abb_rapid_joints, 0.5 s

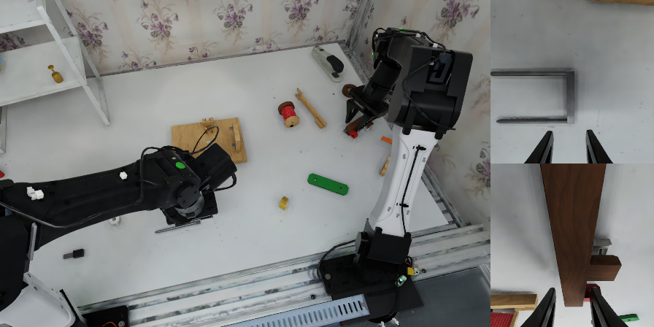R joints -23 132 106 -75 -11 43, 375 -430 30, -9 24 -97, -93 -38 -1, 36. L joints -60 98 64 -48 -12 -61, 194 41 56, 26 0 -97, 3 -100 1, 33. Camera -115 -8 712, 52 -12 -84, -21 -98 0
T_ROB_R: MoveAbsJ [-23.0,131.7,105.7,-75.0,-10.5,43.0], vmax, fine, tool0;
T_ROB_R: g_MoveTo 35.6;
T_ROB_L: MoveAbsJ [-59.8,98.2,64.1,-48.1,-12.5,-61.0], vmax, fine, tool0;
T_ROB_L: g_MoveTo 33.0;

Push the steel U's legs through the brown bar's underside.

T_ROB_R: MoveAbsJ [-23.0,131.7,105.7,-74.9,-10.5,43.0], vmax, fine, tool0;
T_ROB_R: g_MoveTo 0.0;
T_ROB_L: MoveAbsJ [-58.9,99.4,62.6,-44.8,-12.5,-60.4], vmax, fine, tool0;
T_ROB_L: g_MoveTo 32.0;
